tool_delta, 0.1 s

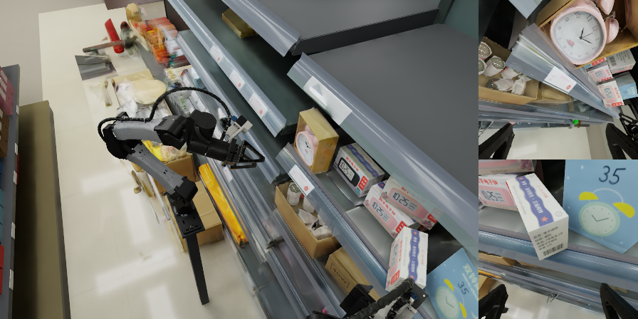R 282 622 197, 66 49 58, 65 3 -76, 93. L 48 655 606, 95 29 -13, 18 -83 -53, 93. Camera 823, 0 73 68, 100 0 0

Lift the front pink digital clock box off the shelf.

R517495499505511495500 L485533504484506473500
